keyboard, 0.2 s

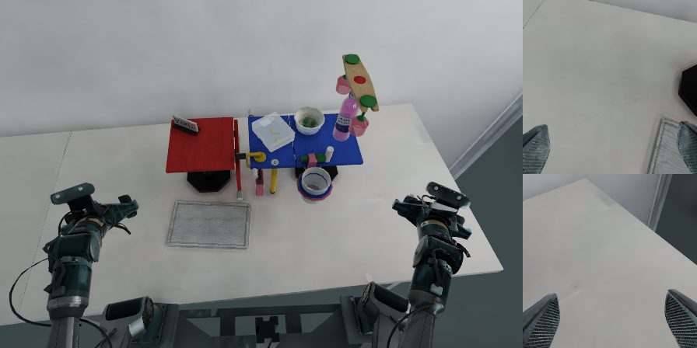R 415 662 339, 41 55 73, 88 -2 -47, 80. L -366 672 337, -21 66 72, 93 -9 35, 95. Camera 916, 1 84 54, 100 -1 0

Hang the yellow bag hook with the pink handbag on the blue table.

L> a23 r3 s17 i3 q5 j3
